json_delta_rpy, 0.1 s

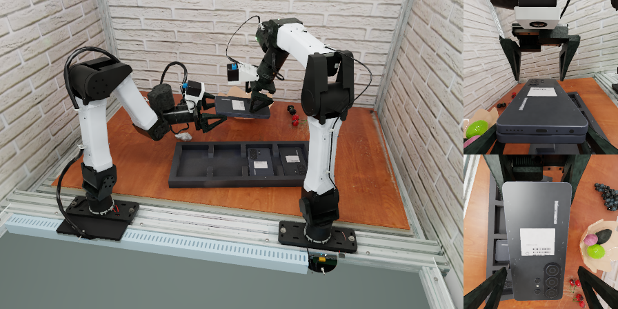R 314 -83 240, 12 41 -90, 94 26 24, 92. L 293 4 209, 24 -97 9, -94 -26 -23, 78. Camera -601 -174 701, 80 13 -59, 16 -99 0

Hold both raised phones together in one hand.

{"right": {"position": {"x": 4.2, "y": -11.9, "z": -2.2}, "rotation": {"roll": 0.0, "pitch": -0.1, "yaw": -0.3}}, "left": {"grip": 0.40}}
